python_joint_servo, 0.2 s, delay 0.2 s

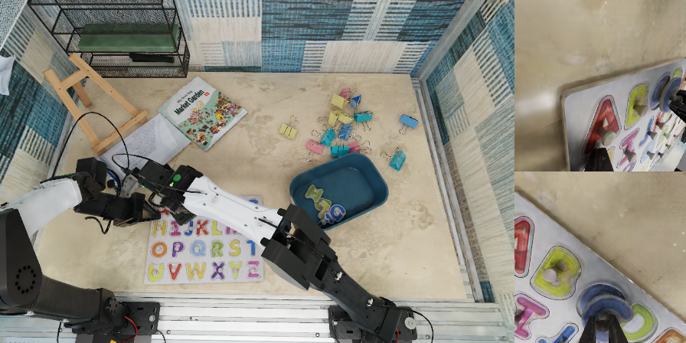R joints 60 140 124 -63 6 19, 269 141 32, 16 11 -98, 66 -75 2, 8. L joints 11 97 46 -46 39 9, 247 244 18, 2 -64 -76, 7 -76 64, 0. Camera 47 -41 791, 40 2 -92, 2 -100 -1
right.servo_j([1.052, 2.447, 2.168, -1.103, 0.098, 0.328])
right.gripper.move(0.008)
left.servo_j([0.189, 1.694, 0.811, -0.797, 0.683, 0.161])
left.gripper.move(0.000)

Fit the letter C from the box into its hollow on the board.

right.servo_j([1.053, 2.456, 2.145, -1.070, 0.098, 0.322])
right.gripper.move(0.002)
left.servo_j([0.188, 1.707, 0.796, -0.773, 0.618, 0.149])
